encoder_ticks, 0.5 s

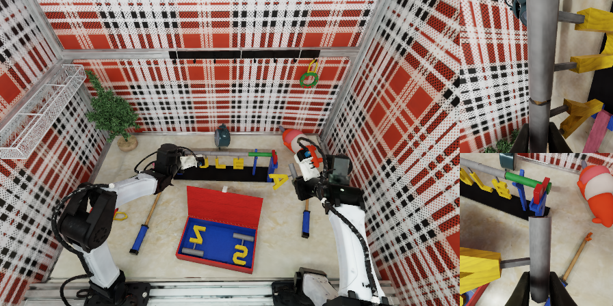R joints -10 62 61 -48 -21 -22, 298 -297 233, 66 25 -71, 34 -94 -1, 19. L joints -23 106 63 15 -14 81, 498 140 149, 89 -11 -44, -44 1 -90, 19. Camera -124 -61 882, 65 -1 -76, -1 -100 0
1931,2757,2738,1497,1809,1797,19,1785,3250,2770,2217,1884,2964,19

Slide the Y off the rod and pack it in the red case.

1931,2757,2738,1497,1809,1797,14,1910,3206,2710,2240,1996,3024,16
